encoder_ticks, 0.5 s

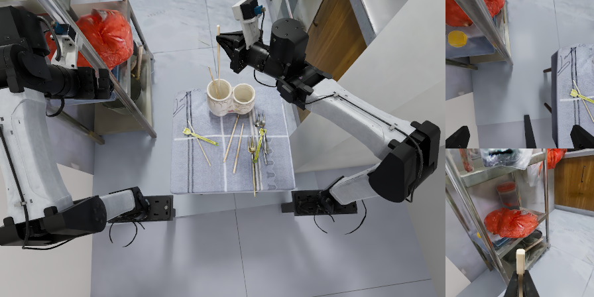R joints 35 92 74 9 -15 8, 394 27 334, 62 77 -15, 75 -64 -18, 6. L joints 12 77 97 -83 5 12, 281 353 310, 46 1 -89, -2 -100 -2, 95. Camera -43 43 804, 30 -2 -96, -4 -100 1
2451,3097,2888,2153,1872,2134,6,2185,2929,3155,1106,2108,2184,95

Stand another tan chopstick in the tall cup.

2452,3124,2758,2299,1873,2131,0,2185,2929,3155,1106,2108,2184,95
